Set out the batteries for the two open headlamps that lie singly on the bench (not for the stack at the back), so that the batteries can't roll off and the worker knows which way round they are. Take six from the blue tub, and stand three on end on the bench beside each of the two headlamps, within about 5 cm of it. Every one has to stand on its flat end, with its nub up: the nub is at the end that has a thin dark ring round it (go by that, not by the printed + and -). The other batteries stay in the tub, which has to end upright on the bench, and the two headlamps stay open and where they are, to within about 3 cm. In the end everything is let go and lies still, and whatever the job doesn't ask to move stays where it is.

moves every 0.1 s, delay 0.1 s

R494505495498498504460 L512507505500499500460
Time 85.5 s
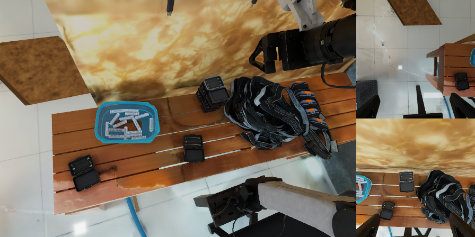C566 R564577321487587547596499529095 L396580265488589544596499529095

R489510490496496508460 L524514510499498499460
R488511490496495509460 L526513511500498500460
R486509488497495511470 L525509513502495501469
R485507488498494512479 L525507514504493501479
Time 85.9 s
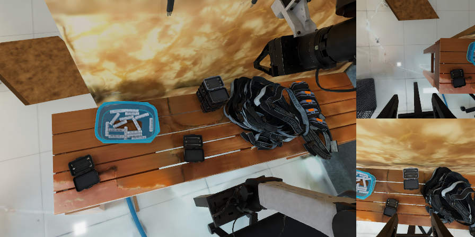C566 R562581319482589542595505531039 L404586267491591540596498527039

R483507487498493513494 L530511517503493501494
R486503492500494510500 L519506513504493501500
R485503492500494510500 L518507514504492501500
R485505491500494511500 L521509515503492501500
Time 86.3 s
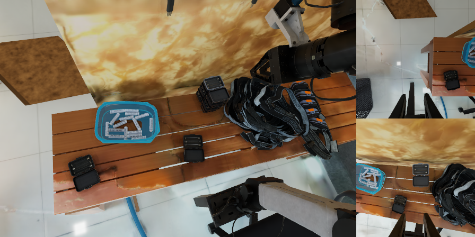C566 R559584316472588537593516534026 L414591271490591539596499528026

R483507489499493513500 L529513517502493500500
R487504492500495510500 L521509514502493500500
R485503492500494511500 L519512516502492500500
R484504491499493511500 L522514517502492500500
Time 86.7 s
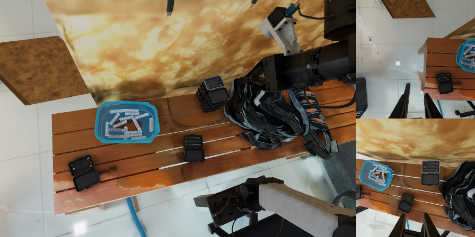C566 R555588313462587533590525536026 L423595274489591539595499531026

R483506488498493513500 L531518519501493500500
R486503491499494510500 L521514515501494500500
R486503491500494511500 L520513516502493500500
R485503490500494512500 L522513516502493500500
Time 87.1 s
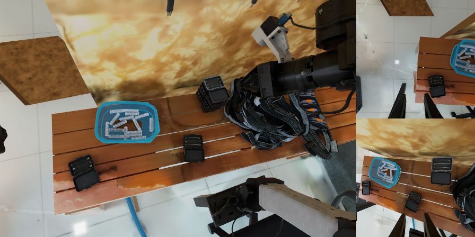C566 R552591310454584528586534539026 L432600278488592538594499533026

R483506488499493513500 L531517519501493501500
R486502491500494511500 L523514515501494501500
R485502491500494511500 L522513516502494500500
R485503490499494512500 L523511517503493500500
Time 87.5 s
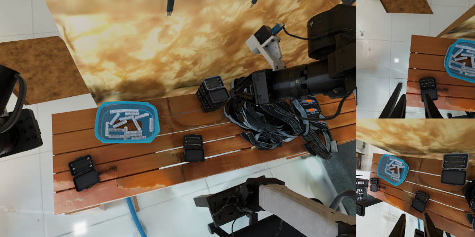C566 R549594307445581523580543541026 L441606282487592536593499536026

R483506487498493514500 L531515519502494500500
R486502491499494511500 L525511516502495500500
R486501491500494512500 L524507518503494500500
R485501490500494513500 L526504520504494499500
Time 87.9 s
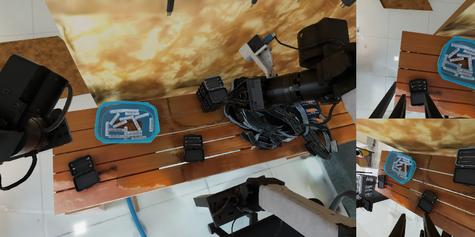C566 R545597305438576518575551542026 L450613285486593533592501538026

R483506487498493514500 L534508523504494499500
R486502490499495512500 L525508517503495500500
R486501490500495512500 L524509517502495500500
R484501489500494513500 L526508518503495500500
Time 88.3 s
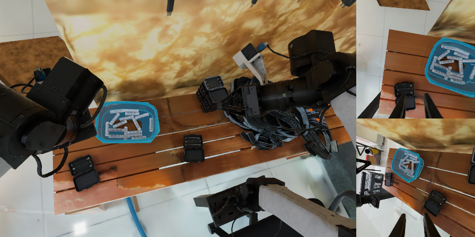C566 R542601302430571512568559543026 L459618289485593533591500541026

R483504486499493514500 L534511522503495500500
R486500490499494512500 L525509515502496500500
R485500490499494513500 L525510515501495500500
R483501489499494514500 L526509516502495500500
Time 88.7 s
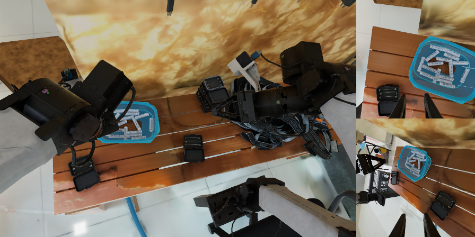C566 R539604299424565508561566543026 L469623294485594532590499543026

R482505485497493515500 L534513519501495500500
R485501488499494512500 L525512512500496501500
R485499489499494513500 L523514511500496502500
R484500489499494513500 L522513511500496502500
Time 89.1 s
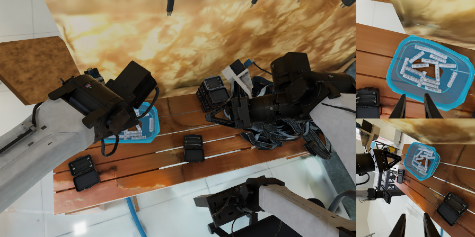C566 R536607296419558503553573543026 L478627299486594532589498546026

R483503487498493514500 L527514513500496502500
R485501489498494512500 L523514510499497502500
R487500491498495512500 L515515506498496503500
R488499492498495511500 L509513504499496503500
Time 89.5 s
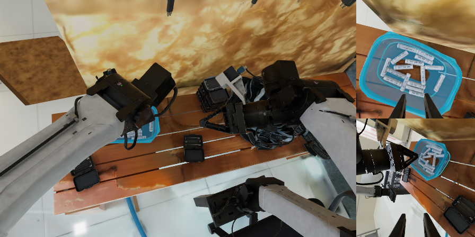C566 R533609293414551498545578544026 L488632304487594533588496547026

R489500491498495511500 L507512503499497502500
R490499492499496510500 L506512501499498503500
R491498492499496509500 L506509502499498502500
R492497493499497508500 L506508502
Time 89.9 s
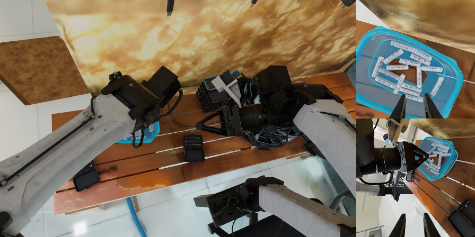C566 R531611292411546495539581543026 L490636305486594531587497550026

R492496493499497508500 L505507502
R492498493498497508500 L505508501
R493498493498497507500 L506508501
R494497494498497507500 L505507500
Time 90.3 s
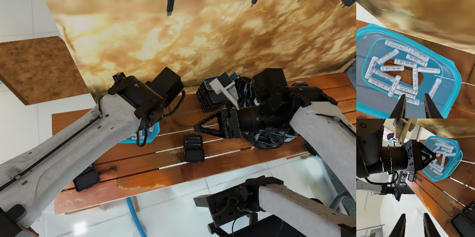C566 R529612291410543493536582544026 L492638305486594531586497550026

R495496495498498506500 L503505500
R495496495498498505500 L501503500
R496496495498498505500 L500501500
R496496495498499505500
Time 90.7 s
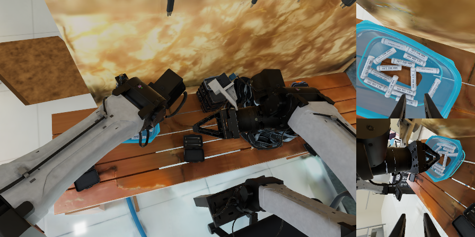C566 R529612291409541492534583544026 L493639306485594531586497550026

R497496496498499504500 L499502499
R498497496 L499502499
R499497498 L499502499
L499501499
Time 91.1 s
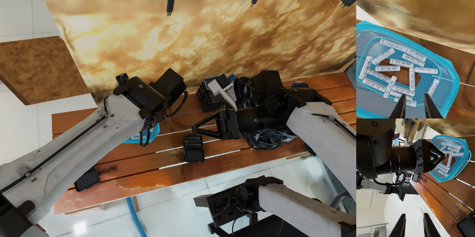C566 R528611290408538491530585543026 L493639306485594531586497551026

hold
hold
hold
hold
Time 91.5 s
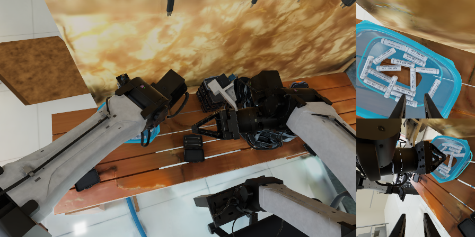C566 R528611290408537491530585544026 L493640306484594530586498551026

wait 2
L499510500500499500492
L497518500500499500492
L496521500500499500495
L496524499
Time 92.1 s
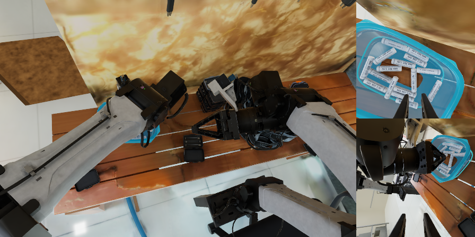C566 R528611290408537490530585543026 L492641305483594530586499551018

L498520502
L499518503
L499516502
L498513501
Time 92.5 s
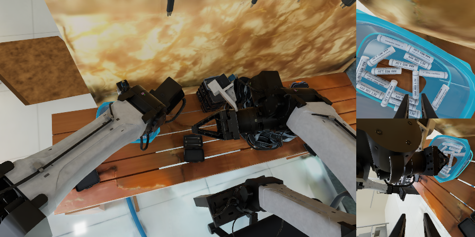C566 R528611290408537490530585543026 L492646305483594530586499551018

L497510500
L497508500
L497507500
L496507499
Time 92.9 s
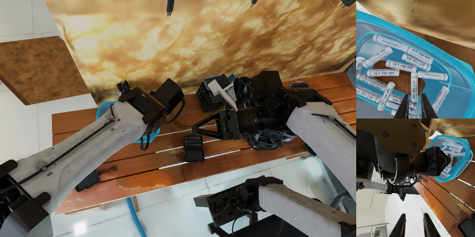C566 R528611290408537490530585543026 L493647306484594531586498551018

L496507499
L497509499
L498509500
L499510500
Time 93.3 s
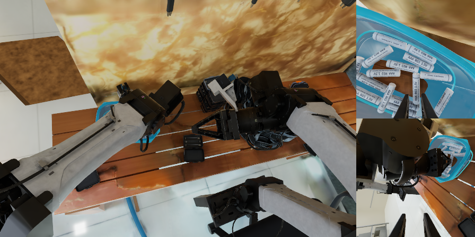C566 R528611290408537491530585543026 L492649305483594530586499551018

L500510500
L500508501
L500505501
L500503501
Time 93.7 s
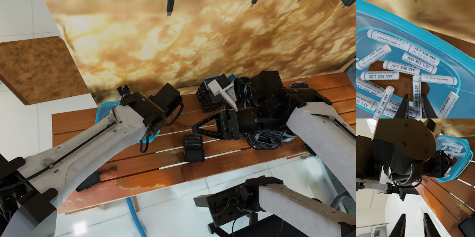C566 R528611290408537491530585543026 L492652305483594530586499551018

hold
hold
hold
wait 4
L500496500500500500490
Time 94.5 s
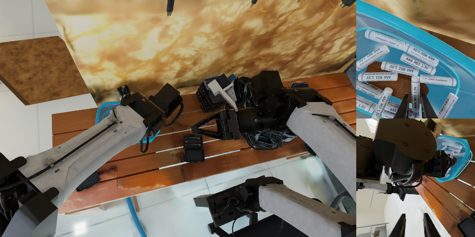C566 R528611290408537491530585543026 L492652305483594531586499551018

L501492501501500499490
L502488502501500499495
L502483503502500498500
R499500501 L502473503
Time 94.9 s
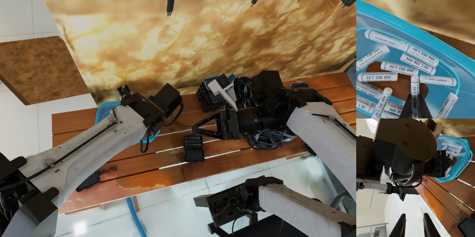C566 R528611290408537491530585543026 L492652305483594531586499551009

R497500502 L503463503502500498500
R495500504 L503453503503502497500
R494500505 L503447502504503497500
R494501506 L502451499507510497500
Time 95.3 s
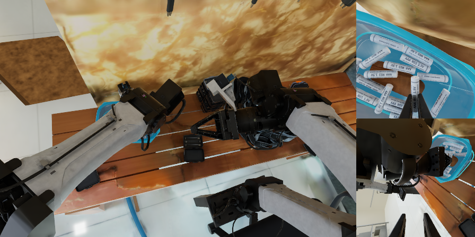C566 R527611290408537490529585543026 L493648306483594531586499551009

R494501507 L503451499510517496500
R493501508 L504453500513523496500
R492502508 L508457503514525495500
R491502508 L512462506515527494500
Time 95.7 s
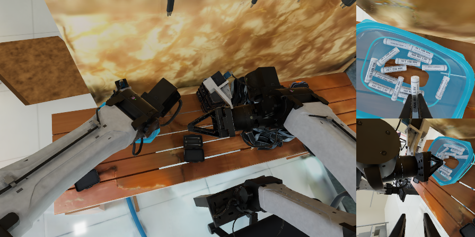C566 R525611291408537489529585544026 L490641303487593535592498539009

R491502509 L514465506516527494500
R491503509 L515465505516528493500
R490504510 L518463506516529493500
R490505510 L519460507517529492500
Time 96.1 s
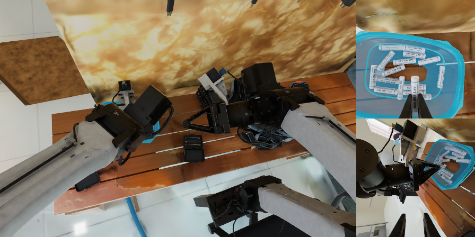C566 R522610293408537489529585544026 L490638301497590544599495516009

R489506510 L520460506517529492500
R489507509 L519461504517529492500
R489508509 L518460504517529492500
R489509509 L517460505517529492500
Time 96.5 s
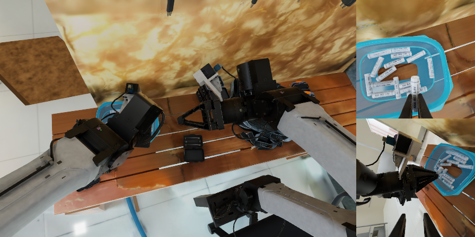C566 R519609295408537490529584545026 L493636299512586549599492490009

R490510509 L517459504518529491500
R489511508 L517459503518529491500
R489511507 L517459502518529491500
R489511507 L518458502518530491500
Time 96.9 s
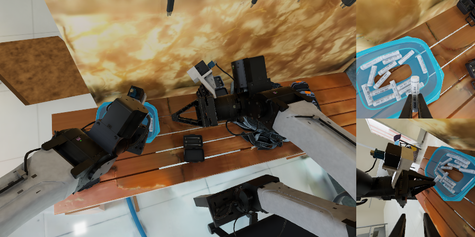C566 R515610296408537490529585545026 L494633297527582551593491465009

R490511507 L518457502518530491500
R491511506 L518457500519530491500
R491511505 L518457498519530491500
R492511504 L518458497518529491500
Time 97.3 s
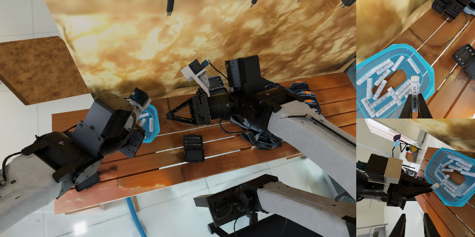C566 R512611297408537489529585544026 L495630296542577549582491443009

R493510504 L517458498518528491500
R495510504 L515460498516524491500
R495510503 L513463499514517492500
R494511502 L512465500512512492500
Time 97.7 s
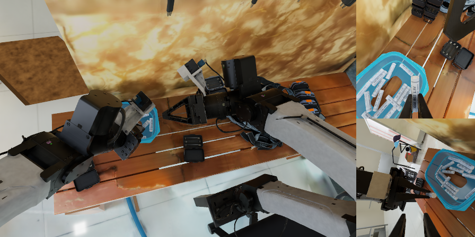C566 R510611298408537490529585544026 L497628295554572544568494427009

R494512501 L511466501510508493500
R494512502 L509467502510506493500
R496511502 L508468502509505493500
R497509503 L508468503509505493500
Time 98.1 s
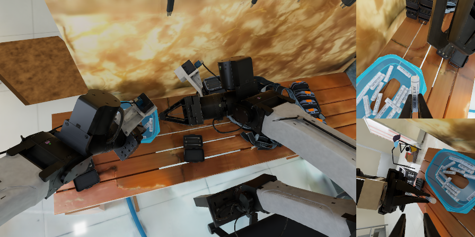C566 R508612298408537489529585544026 L498627294557571543564494424009

R499509502 L507472503508504494500
R499509502 L504481503505503496500
R499509502 L502492502502501498500
R499509501 L501498502
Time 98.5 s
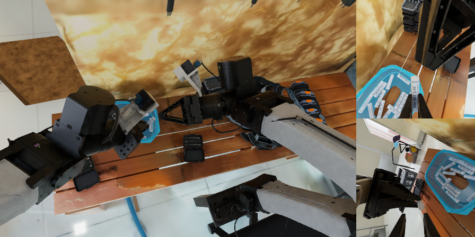C566 R508612298408537490529585544026 L500620294562564545561496421009

R500507501 L501498502
R500504501 L500499502
L500499502
L500499502
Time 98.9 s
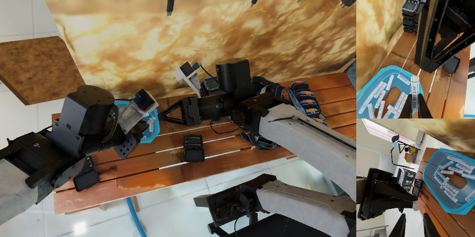C566 R508614298408538490530585543026 L500620294562564545561496421009

L500499502
hold
hold
hold
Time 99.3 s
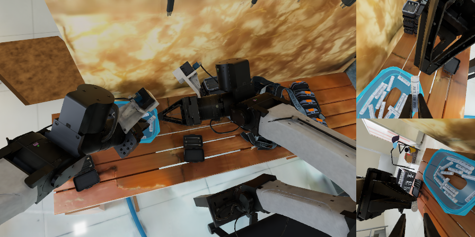C566 R508614298408537491530585543026 L500619295563564545561496421009

L500502500
L500502500
R496502499 L500502500
R493503499 L499503499
R490503499 L499503499
R490502500 L499503499
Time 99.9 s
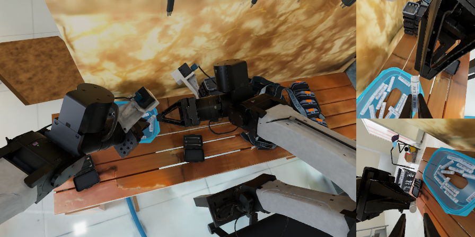C566 R507615297408538490530585542026 L500619295563563545561497421009

R490501502 L499503499
R491500502 L499503499
R491500503 L499503499
R494499503 L499503499
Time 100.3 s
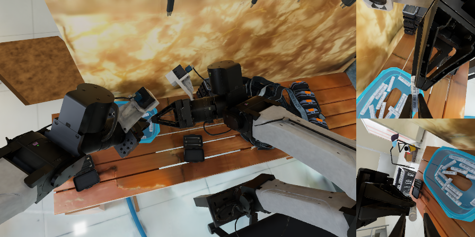C566 R504616297408538489530585542026 L500619295563563545561497421009

R496498503 L500503499
R498498502 L500502500
R499498501 L500502499
L500502499
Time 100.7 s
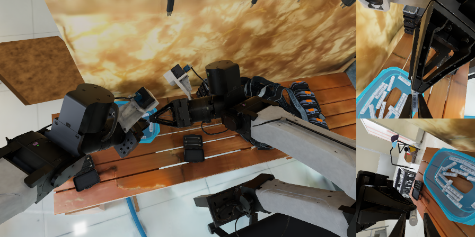C566 R503616297408538490531585542026 L500619295562564545561496421009

R499498501 L500502500
R499498501 L500502499
L500502499
hold
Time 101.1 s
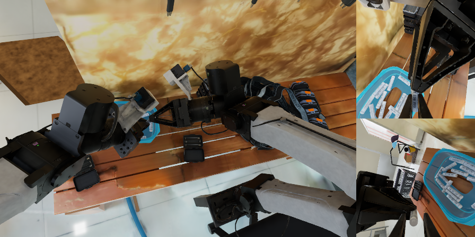C566 R503616298408538490531585542026 L500619295562564545561496421009

hold
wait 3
R499499500501500500482
R499500500501500500482
R500500500500500500492
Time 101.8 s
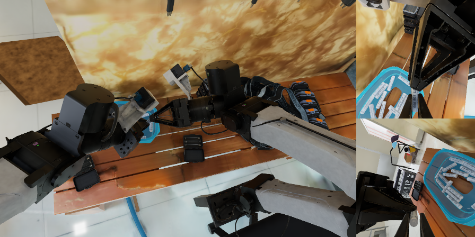C566 R503616298408538490531585543013 L500619295562564545561496421009

hold
hold
hold
R500495502501500501500 L499503498499501500516
R500491504502499502500 L498505497498501501516
